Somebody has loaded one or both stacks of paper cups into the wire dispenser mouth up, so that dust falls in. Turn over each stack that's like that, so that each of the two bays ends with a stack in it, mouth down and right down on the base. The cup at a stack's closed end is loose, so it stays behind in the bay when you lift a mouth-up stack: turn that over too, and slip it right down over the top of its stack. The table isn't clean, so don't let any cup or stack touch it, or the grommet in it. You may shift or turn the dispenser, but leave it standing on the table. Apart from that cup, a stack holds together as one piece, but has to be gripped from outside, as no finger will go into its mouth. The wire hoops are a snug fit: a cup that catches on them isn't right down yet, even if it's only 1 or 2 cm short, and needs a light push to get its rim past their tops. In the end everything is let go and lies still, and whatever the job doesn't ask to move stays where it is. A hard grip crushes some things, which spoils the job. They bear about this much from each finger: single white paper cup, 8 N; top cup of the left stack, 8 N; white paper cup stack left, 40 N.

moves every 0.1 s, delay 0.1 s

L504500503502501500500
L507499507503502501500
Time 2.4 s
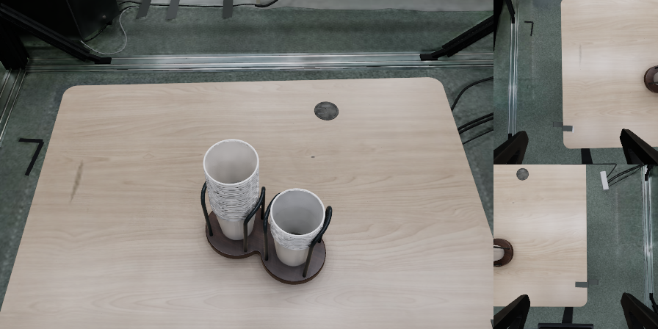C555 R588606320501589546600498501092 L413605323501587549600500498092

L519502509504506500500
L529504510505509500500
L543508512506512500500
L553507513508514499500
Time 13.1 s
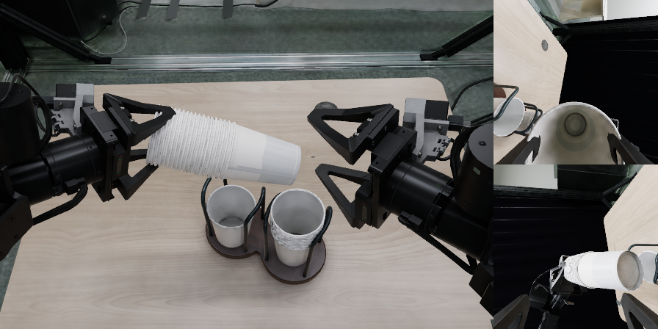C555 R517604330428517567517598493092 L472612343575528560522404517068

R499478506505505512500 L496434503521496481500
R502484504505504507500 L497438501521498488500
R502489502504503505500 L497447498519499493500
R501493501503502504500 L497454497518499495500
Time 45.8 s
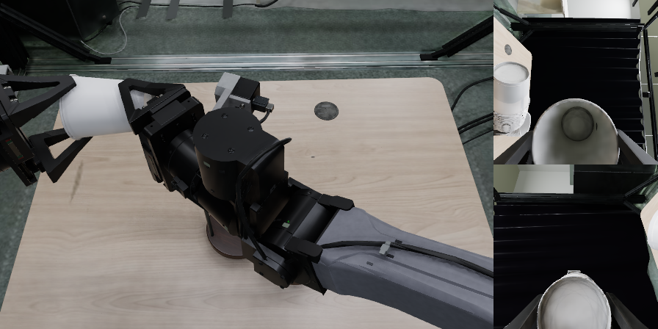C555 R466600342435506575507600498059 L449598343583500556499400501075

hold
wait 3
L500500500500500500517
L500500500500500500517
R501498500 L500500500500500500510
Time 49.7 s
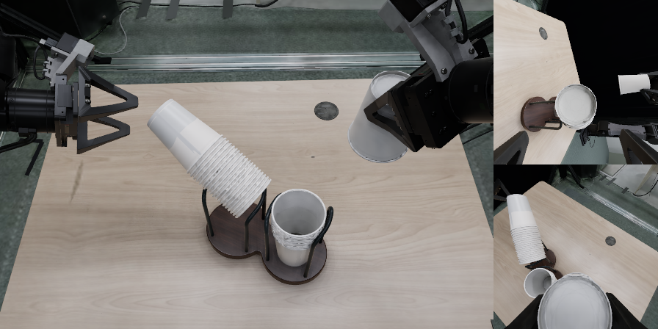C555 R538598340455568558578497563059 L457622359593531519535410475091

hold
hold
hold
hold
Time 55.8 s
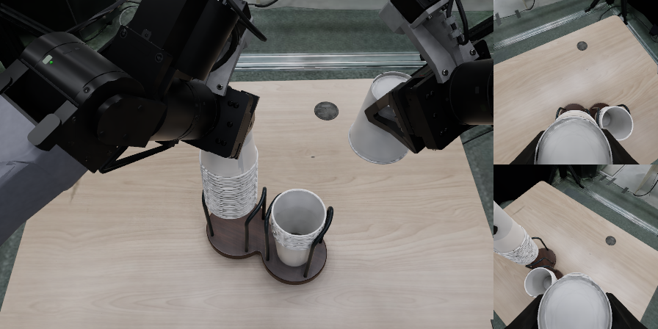C555 R538598340455568558578497563059 L494604341532575558589498454051

L499489506506498499500
L499489506506498499500
L499490506506498499500
L499490506506498499500
L499491505505499499500
L500494504504499500500
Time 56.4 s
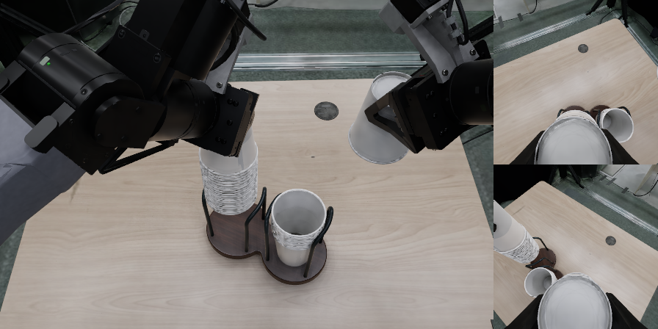C555 R538598340455568558578497563059 L494603342532573560589499455051

L501498503
L501501502
L500502501
L500503500
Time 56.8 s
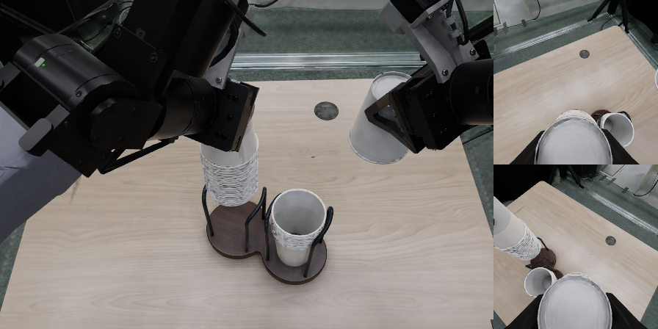C555 R538598340455568558578497563059 L494601343531571563590499456051

L500503500
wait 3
L501502500499501499500
L502503499498501499500
L504504501499501498500
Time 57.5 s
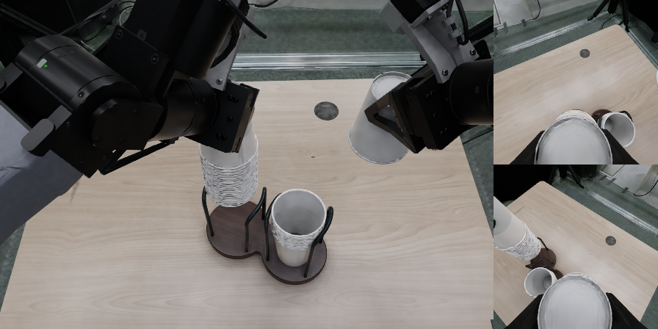C555 R538598340455568558578497563059 L494602343531571563590500456051

L505504503500501496500
L504508504500501497500
L502508503
L502506501501500497500
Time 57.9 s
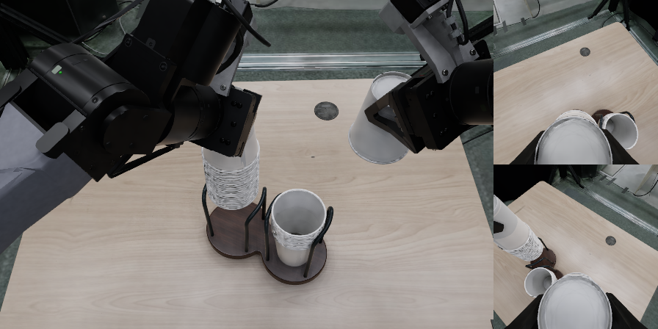C555 R538598340455568558578497563059 L495605343531572562590500456051

L502504500501501496500
L501503498501501497500
L498502497500500498500
L499499497
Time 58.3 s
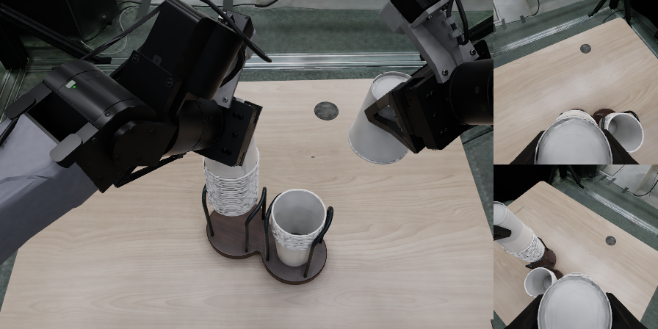C555 R538598340455568558578497563059 L495610343530573562590500456051

L499496498
L499495499
L499495499
L500495499
L499495499
L500495498
L500496498
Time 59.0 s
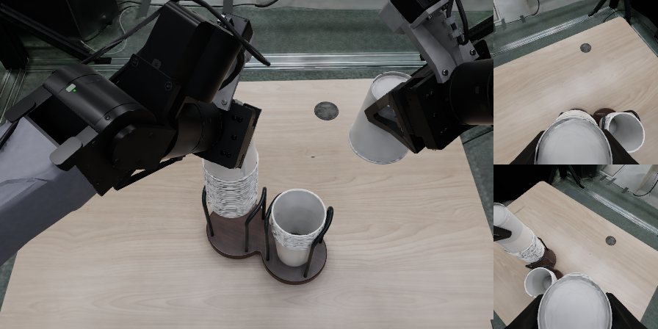C555 R538598340455568558578497563059 L494610343530572562590500456051

L501497498
hold
hold
hold
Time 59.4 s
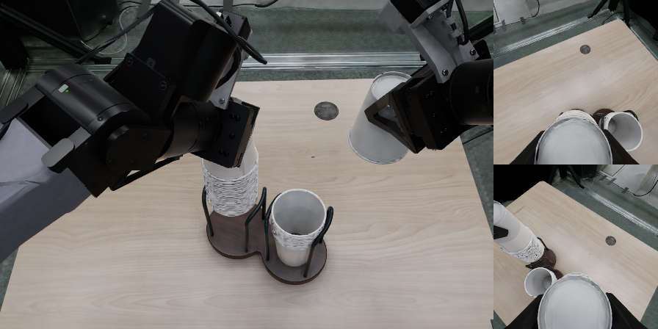C555 R538598340455568558578497563059 L494609343531572562589500455051

L502503502500500499500
L503505504501500498500
L503508503
L502510502
L502509502
L502507502
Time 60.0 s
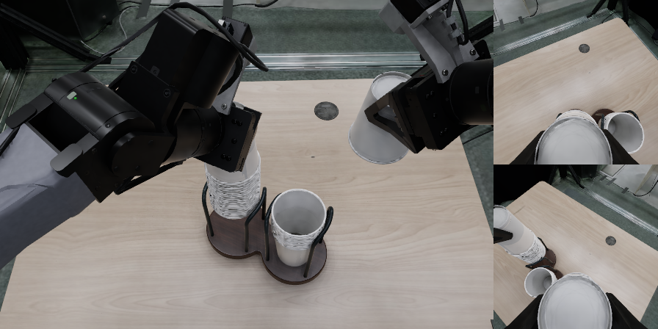C555 R538598340455568558578497563059 L495611343532572562589499455051

L501507502
L501508501
L501508501
L501507501
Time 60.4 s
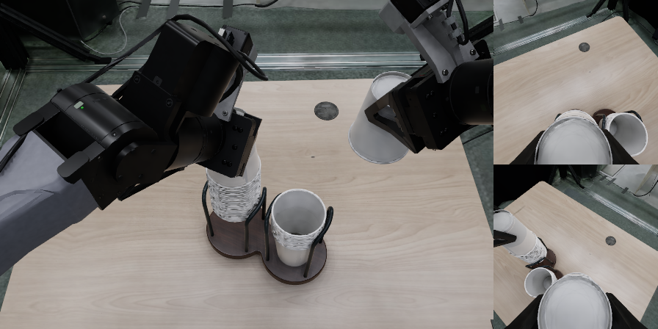C555 R538597340455568558578497563059 L495614343532572562589499455051

L501507501
L501508501
L501508501
L501509502
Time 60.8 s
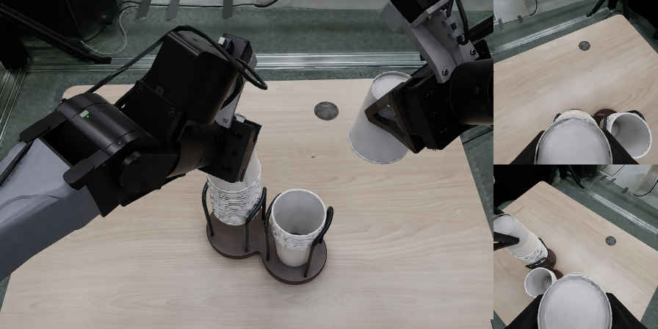C555 R538597340455568558578497563059 L495617343532571562589499455051

L501509502
L501509501
L501508501
L500508501
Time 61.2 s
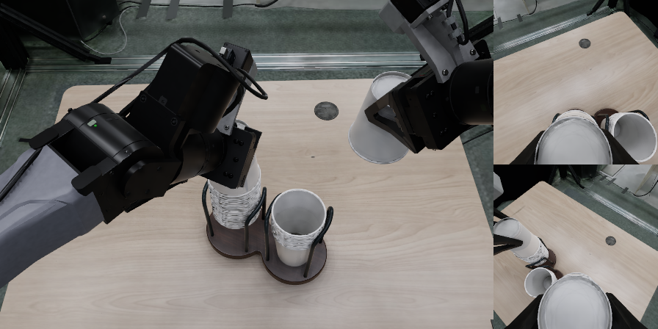C555 R538597340455568558578497563059 L495620343532572562589499455051

L500508502
L500506501
L501506501
L501506501
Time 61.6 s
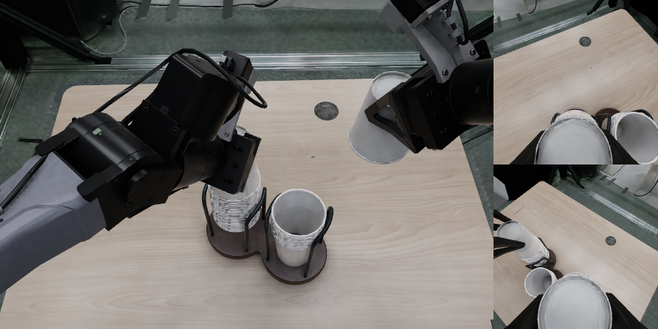C555 R538597340455568558578497563059 L495622343532571562589499455051

L500508501
L500510501
L500510501
L501509501
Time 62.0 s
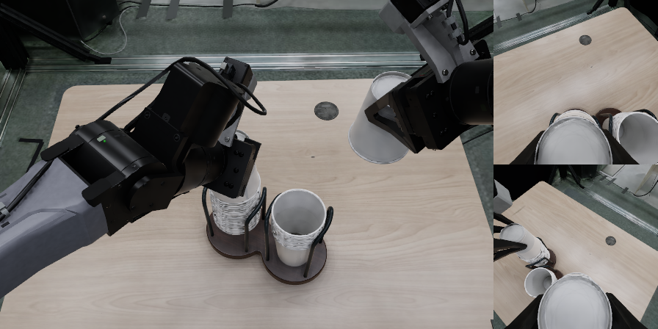C555 R538597340455568558578497563059 L495625343532571562589499455051

L501508501
L501508501
L500508501
L500507501
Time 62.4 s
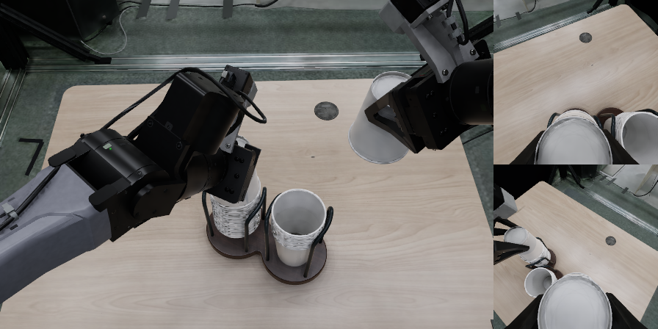C555 R538597340455568558578497563059 L495628343532571562589499455051

L500506501
L500507501
L500508501
L500509501
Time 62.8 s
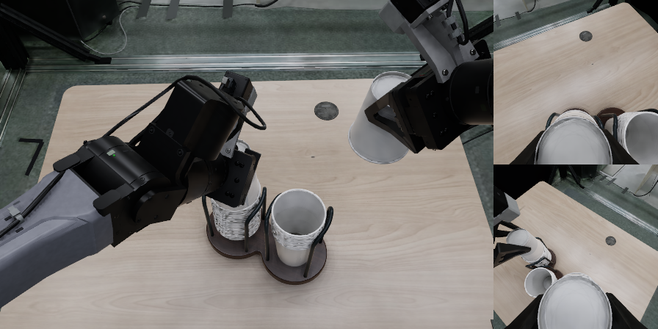C555 R538597340455568558578497563059 L495630343532571562589499455051

L500509501
L500510501
L500510501
L501508501
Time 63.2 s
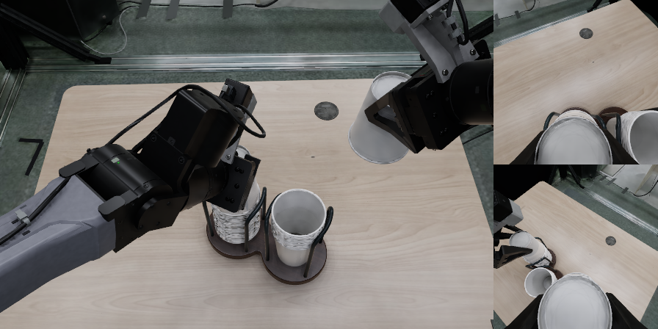C555 R538597340455568558578497563059 L495633343532571562589499455051

L500508500
L499509500500499500500
L498511499
L498512498498499501500
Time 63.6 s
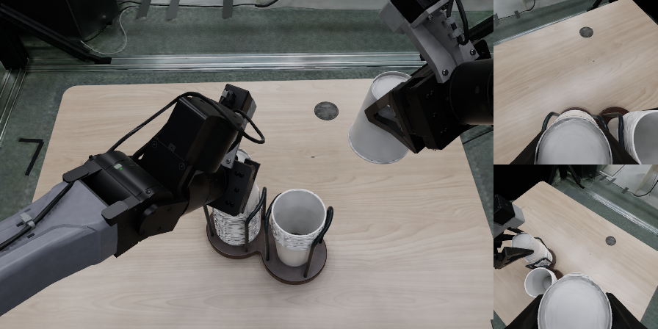C555 R538597340455568558578497563059 L495635343533571563589499455051

L498512498
L498512498
L498511498
L498511498
L498511498
L498511498
L498511498
L498511498
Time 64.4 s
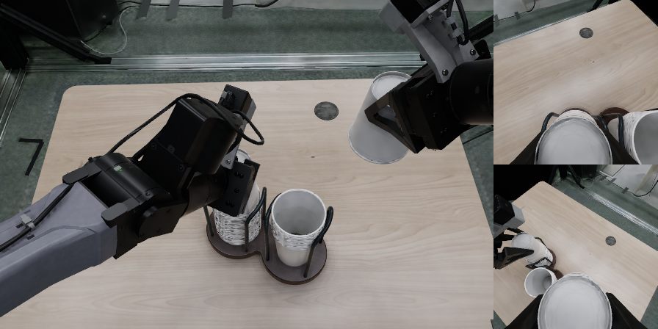C555 R538597340455568558578497563059 L495635343533570563589499455051

L500500500500500500500
hold
hold
hold
L500500500500500500540
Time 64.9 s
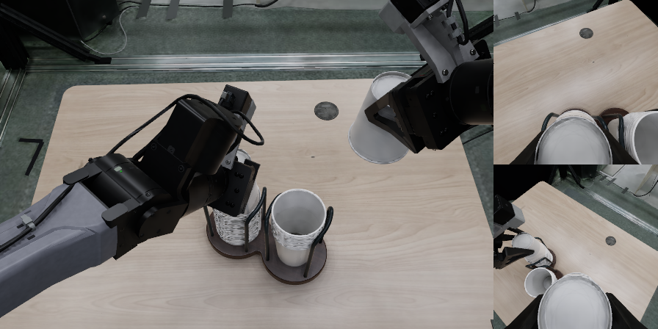C555 R538597340455568558578497563059 L495635343533570563589499455051

L500500500500500500540
L500500500500500500524
hold
L498497497499500501500
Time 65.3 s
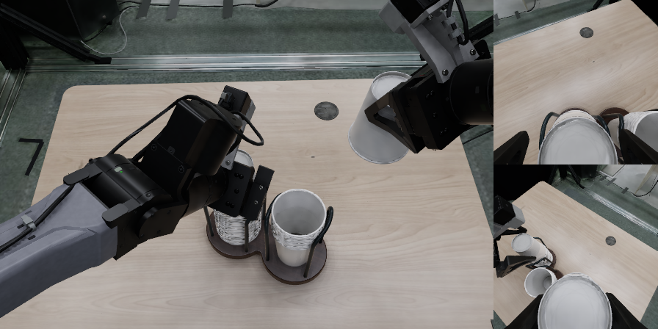C555 R538597340455568558578497563059 L495636343533570563589498455090

L496495495499500502500
L494485490498501502500
L493474484498503501500
L486462481504507496500
L481453480510510492500
R495499503501502500500 L465460472513516490500
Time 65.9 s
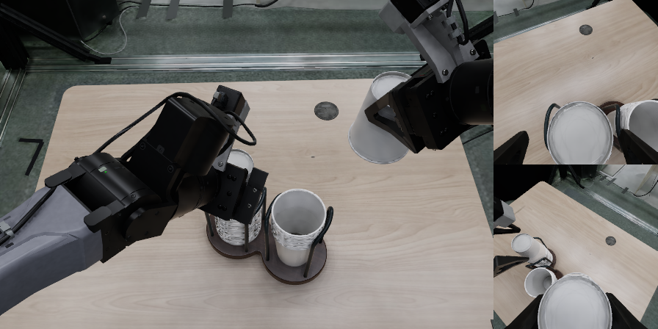C555 R538597340455568558578497563059 L492631339535570562588497454091

R491498506503504500500 L453473469515520491500
R475500506502508500500 L449481465515524492500
R465502508502512500500 L453479463517528492500
R454506509502517500500 L458479459517531491500
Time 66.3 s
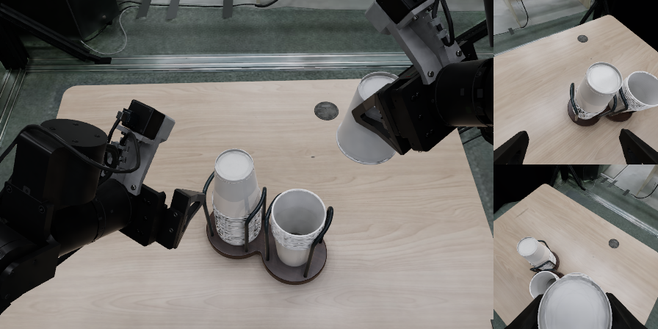C555 R532597339454567559577497563059 L472624330549559564582493444091

R450509514501521500500 L460482455516533491500
R451514515500525498500 L472486457514532492500
R455516514499527496500 L483489458511531493500
R457516514500528496500 L499494465507527494500
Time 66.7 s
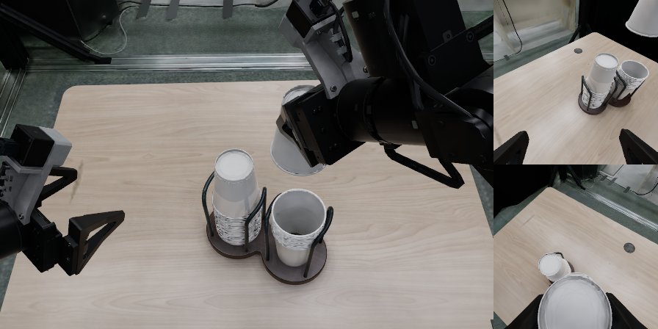C555 R511600338459568561582498557059 L452618322564544563572496430091

R459514514501528496500 L507497472504522495500
R470519512501526496500 L510496482503515497500
R480524510501523495500 L507497490503510499500
R494523511501518496500 L504497494502506499500
